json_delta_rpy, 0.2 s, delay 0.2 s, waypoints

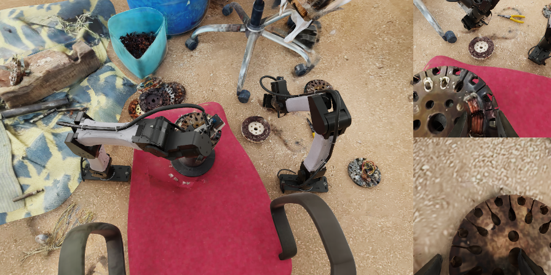R 421 -324 21, 64 -7 -76, -6 -100 4, 75. L 41 -18 327, 50 -54 -68, -77 -64 -7, 29. Camera -294 -22 1043, 43 2 -90, 5 -100 0

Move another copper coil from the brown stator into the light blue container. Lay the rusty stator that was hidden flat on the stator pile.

{"right": {"position": {"x": 0.5, "y": -0.9, "z": -6.2}, "rotation": {"roll": -0.4, "pitch": -0.1, "yaw": 0.0}, "grip": 0.82}, "left": {"position": {"x": -1.1, "y": 7.0, "z": -4.5}, "rotation": {"roll": 1.7, "pitch": 0.2, "yaw": -0.3}, "grip": 0.31}}
